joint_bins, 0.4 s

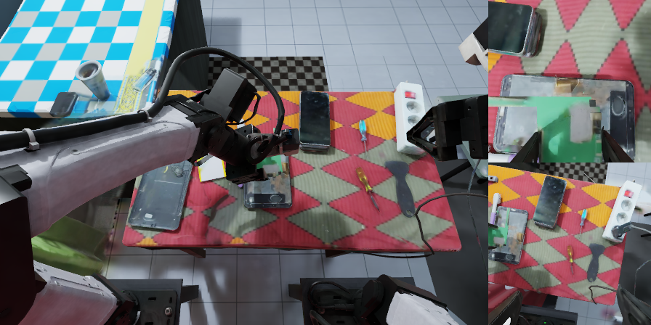R joints -21 67 82 -81 -13 -28, 234 -277 259, 46 7 -89, 17 -99 0, 90. L joints -34 99 60 -28 24 49, 277 -39 57, 7 -54 -84, -100 -5 -5, 57. Camera 52 -1 552, 42 0 -91, -1 -100 0

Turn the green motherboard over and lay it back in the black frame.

128 128 128 128 128 128 253 128 127 127 129 128 128 112
